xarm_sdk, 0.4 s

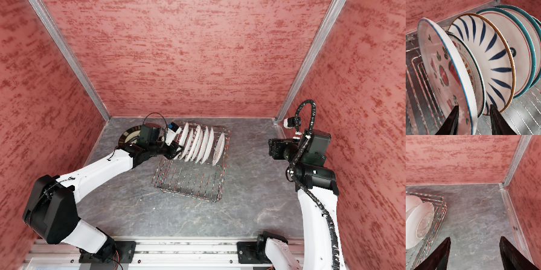R 327 -355 299, 86 -1 -51, -1 -100 1, 59. L 390 46 171, 50 -61 -61, -68 -72 15, 38. Camera -53 -61 799, 63 -1 -77, 0 -100 1
right.set_servo_cartesian([327.5, -354.6, 299.1, 179.2, -59.2, 0.1])
right.set_gripper_position(538)
left.set_servo_cartesian([390.3, 45.7, 171.1, 166.4, -50.8, -32.9])
left.set_gripper_position(347)

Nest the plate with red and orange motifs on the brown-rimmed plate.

right.set_servo_cartesian([325.2, -354.3, 295.5, 179.9, -58.1, -0.5])
right.set_gripper_position(548)
left.set_servo_cartesian([390.4, 45.7, 171.2, 166.4, -50.8, -32.8])
left.set_gripper_position(343)
